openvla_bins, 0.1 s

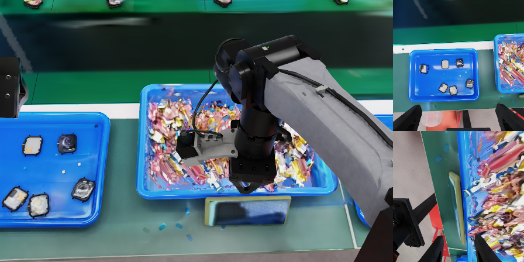R 80 79 618, -5 64 77, 5 -76 64, 40. L -269 -50 464, -3 0 100, 100 2 3, 92. Camera 715, 3 -48 -88

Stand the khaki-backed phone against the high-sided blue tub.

133 123 125 133 134 139 137 128 128 128 128 128 128 254
